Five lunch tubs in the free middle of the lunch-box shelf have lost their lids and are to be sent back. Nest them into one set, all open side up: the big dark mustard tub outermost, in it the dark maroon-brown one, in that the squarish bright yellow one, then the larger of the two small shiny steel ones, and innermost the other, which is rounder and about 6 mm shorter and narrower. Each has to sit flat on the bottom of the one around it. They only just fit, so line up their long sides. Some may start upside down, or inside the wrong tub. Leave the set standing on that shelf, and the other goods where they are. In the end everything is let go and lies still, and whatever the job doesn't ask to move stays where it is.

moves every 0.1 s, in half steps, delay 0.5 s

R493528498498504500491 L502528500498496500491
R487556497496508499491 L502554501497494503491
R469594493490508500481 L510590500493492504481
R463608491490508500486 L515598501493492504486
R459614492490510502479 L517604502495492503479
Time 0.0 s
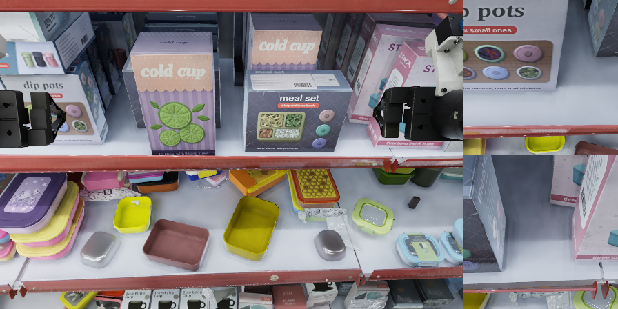C543 R565568343501557582600499499093 L428568339500556583600498501093

R459614493490510502486 L516604504497492503486
R458610496493510504480 L516602508497492503480
R459608500495510503487 L519600512499492502487
R456610498495510503488 L519598512499492502489
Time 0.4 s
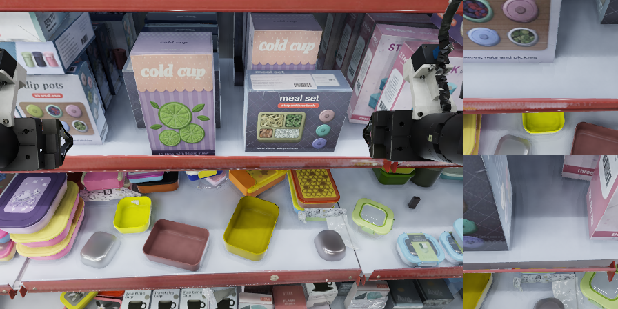C543 R560580341501562578600499500075 L430581337500562578600498502075

R454610497493508504494 L521602511499492502495
R462594495490506502500 L516586506497494503500
R471580491490504500500 L513570503494496501500
R485538499 L504528509
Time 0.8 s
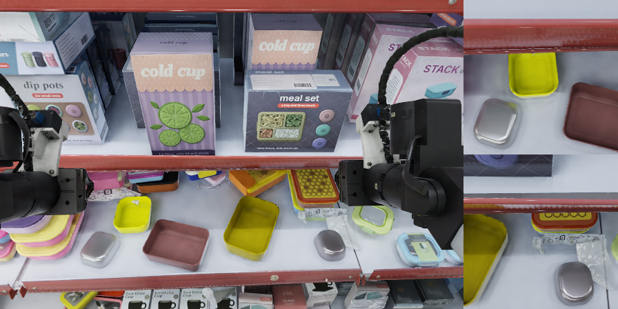C543 R551602338499570571600500502050 L435603335500571571600499501049

R495512505 L500502516508496500500
R502496510504506501500 L498486519510496500500
R502494508 L497490515508496500500
R503498503 L498492509506496501500
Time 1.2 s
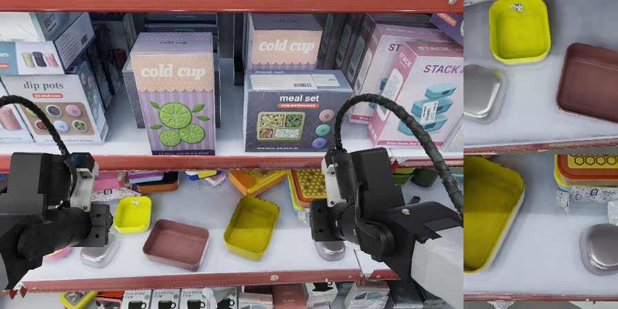C543 R542622334498578563600500504041 L440623332500577563600501500041

R502498501 L498494509506496501500
L498494507
L499496504
hold
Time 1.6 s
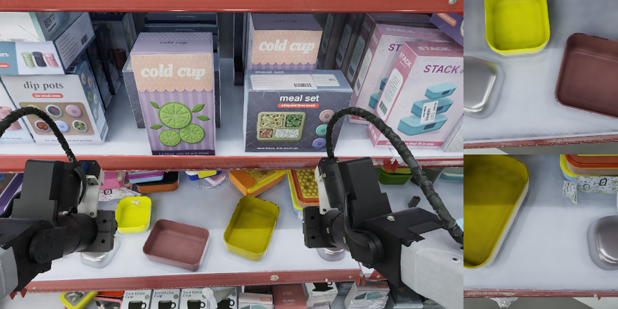C543 R541625334498578563600500503041 L441626332499578563600501500041

hold
hold
hold
hold
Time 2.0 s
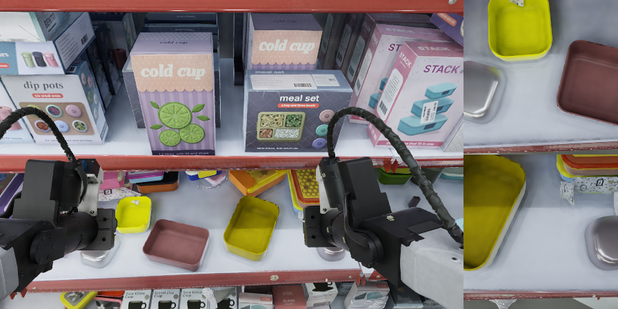C543 R541625334499578563600500502041 L440626333498576564600501502041

R457500519515478503500 L492506527515518503511
R414500537529456507500 L482510554532536505511
R373520537535434508500 L454538565535544508523
R353536532537422509500 L439550571538548511517
R341544522535414510500 L433566564536550512526
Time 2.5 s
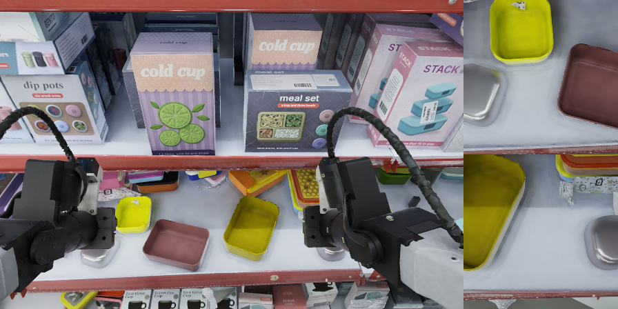C543 R541625334499578563600500501041 L440625334498576565600501502041

R338540521538412511500 L432570560536550512517
R339538517536410512495 L433570555535546508517
R340540510534410512495 L433576554530542503508
R344546503530408511500 L437554554528532504506
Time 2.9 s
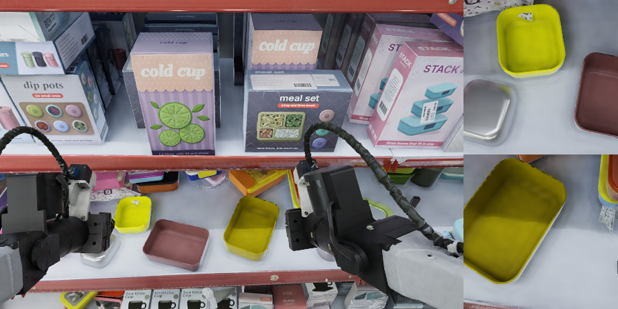C543 R530630337485573567598500521041 L433633337501573569600501496063

R344548503528408512500 L445542546523522503500
R347548505526410514500 L474514529517518502500
R355554496522412513500 L494504516512514499500
R382546496517430510500 L506496507510512498500
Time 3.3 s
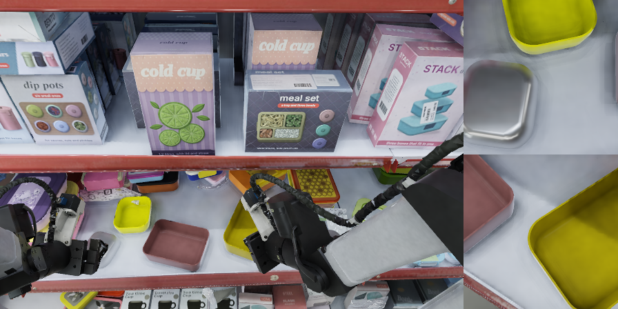C543 R510646336459571557581499559038 L421655338513573567599497484090

R410538493512446507500 L509498502507508494500
R450520488506466507500 L508500500505508495500
R477512481501478504500 L508502500502506493500
R496508476499486502500 L506502501501504496500
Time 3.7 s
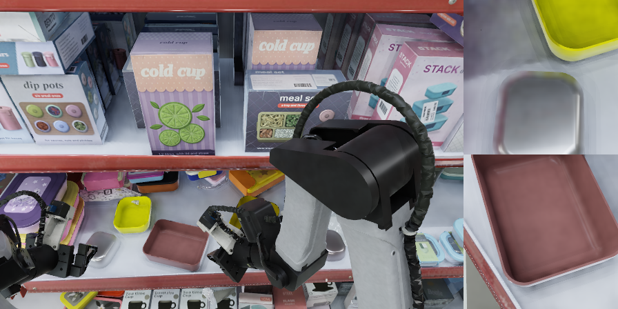C543 R488660338438567540550495586037 L412663344516569571597500477093

R499508480496488501500 L506502501
R501508479496490501500 L505502497
R501508479496490501500 L503504497
R502510481496492501500 L501502498
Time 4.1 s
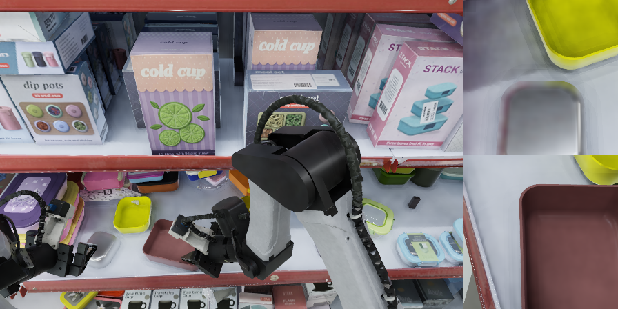C543 R475665340428563530530490595037 L412662345518567572597502474093

R503508487496494501500 L501502498
R504506491
R503502495
R504500499
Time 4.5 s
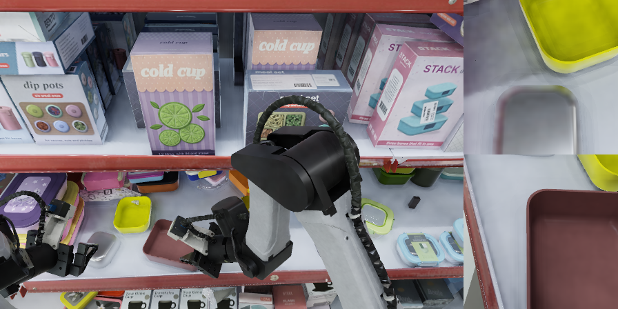C543 R474665340427562528527489596037 L413662345520566573596501473093

R503500503
R503500503
hold
hold
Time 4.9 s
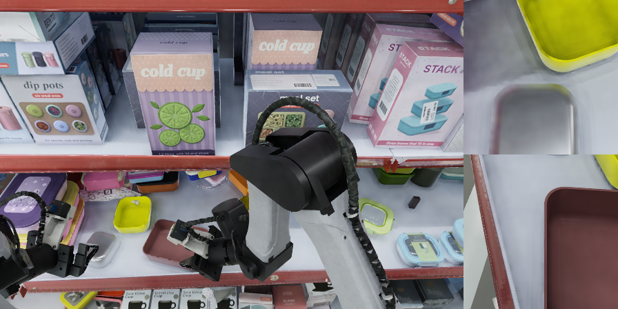C543 R474666337425562524524491597037 L413663345520566572596500473093

R486516512502504501500
R475532523504506501500
R462556530502506501500
R453564534504506501500
R458558531
R469552526502504500500
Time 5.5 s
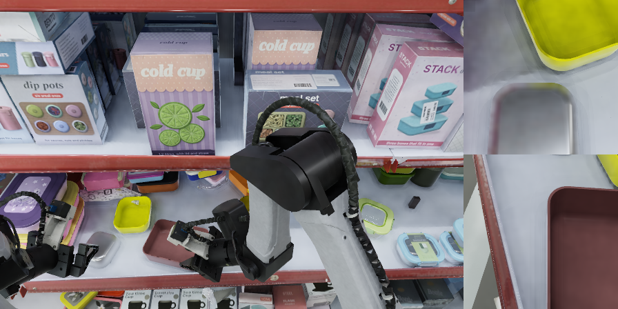C543 R474666337425562524523491597037 L413663345521566572596500473093

R482534521
R488520519
R493508512
R495502512
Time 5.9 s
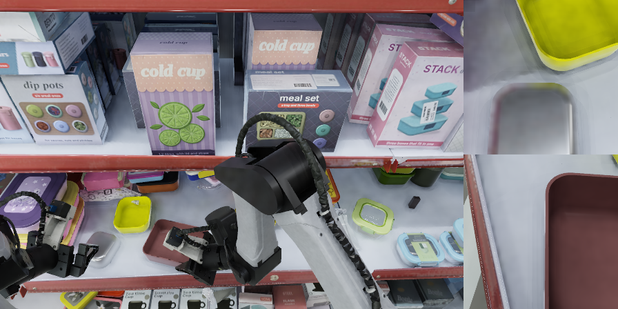C543 R470677340425562524523491597037 L413663345521566572596500473093

R495498512
R495498512
R495498512
R495498512
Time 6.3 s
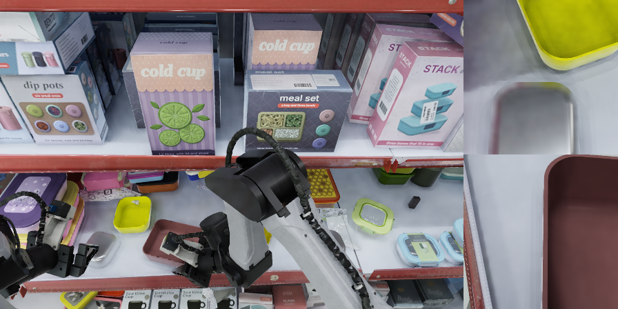C543 R467683341425562523523491597037 L413663345520567572596500473093

R496500509
R497500505
R498502500500502498464
R500502498498502499464
R500500498498500499485
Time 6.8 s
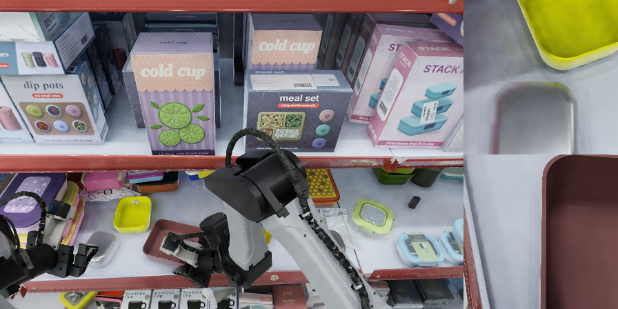C543 R467683342425562524524491597037 L413663345520567572596500473093

hold
hold
hold
R498472509502504500498
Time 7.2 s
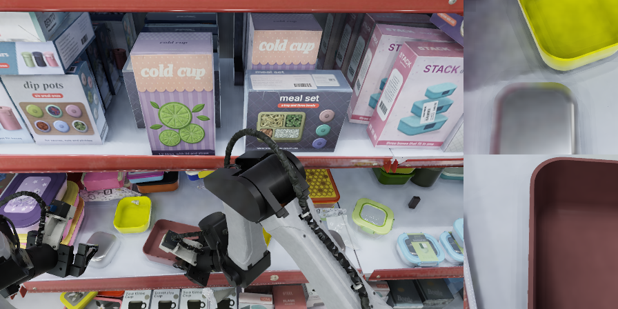C543 R467683343426562526525490596009 L413663345520566572596500473093

R494442518504508501498
R501412539506528499498
R504384559510546500498
R510372582519572502498
R521374594522590505498
R546404586518600506498
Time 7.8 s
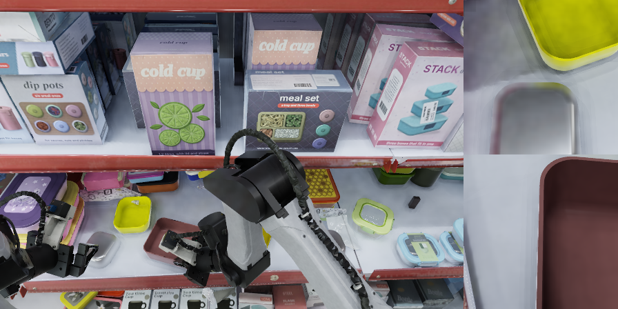C543 R467683343427563526526491596003 L413663345520566572596500473093

R570430576514604507498
R595454561510608506498
R607466552508608506498
R611464543510608508498
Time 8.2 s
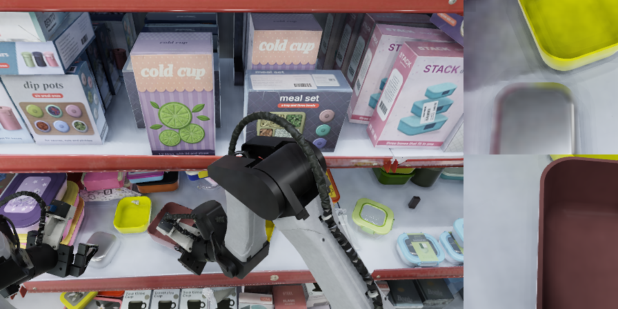C543 R467671348436565542545488588003 L413663345520566572596500473093

R615460540510606508498
R614456536512606507498
R608452537516604506498
R602458539518602506498
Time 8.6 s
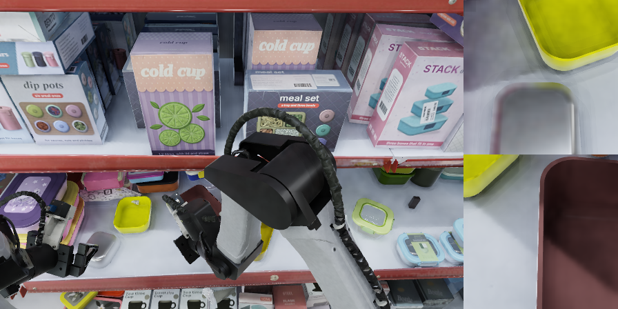C543 R475666356463565567579485559003 L413663345520566572596500473093

R604466536517598504498
R586480532513578503498
R575496527508558498498
R558506510504536493498
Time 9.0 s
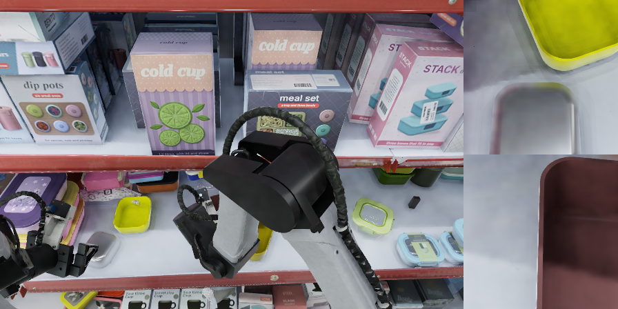C543 R490667358498566575597484516003 L413663345520566572596500473093

R544504502503522489498
R531494501505514488498
R524486506508510490498
R521484511510508491498
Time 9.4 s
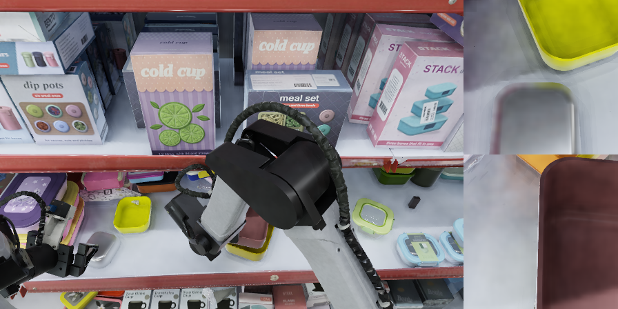C543 R498663365524564573597491475003 L413663345520566572596500473093

R519484512510508489498
R516486508508506492499
R512488507506504492499
R509494504503502495498
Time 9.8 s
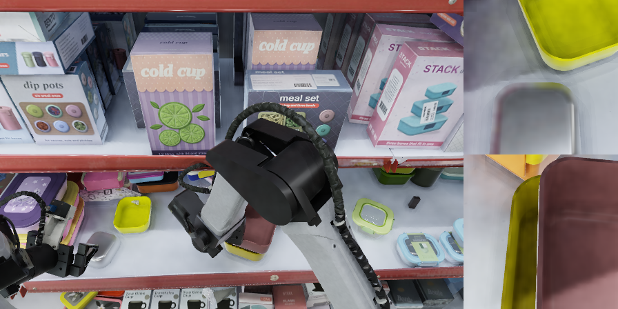C543 R502666364531566568594491467003 L413663345520566572596500473093

R507496502
hold
hold
hold
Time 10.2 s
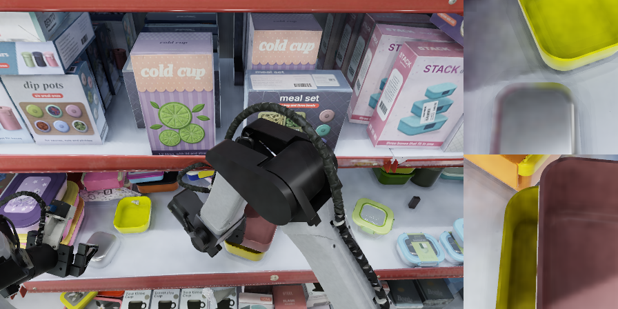C543 R503665365534563569593489464003 L413663345520566572596500473093

hold
R490508509
R482516521500496500499
R476522527
